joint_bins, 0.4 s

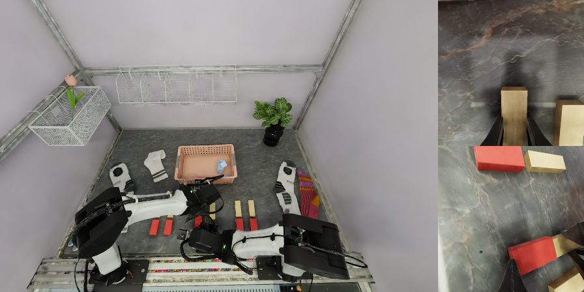R joints 78 90 33 3 19 -11, 125 20 20, 43 48 -77, 90 -23 36, 0. L joints -58 107 64 -37 -15 -56, 228 23 14, 31 0 -95, 0 -100 0, 24. Camera -50 -63 790, 64 -1 -77, -2 -100 0

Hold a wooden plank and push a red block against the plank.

128 128 128 128 128 128 0 129 128 128 129 127 128 0
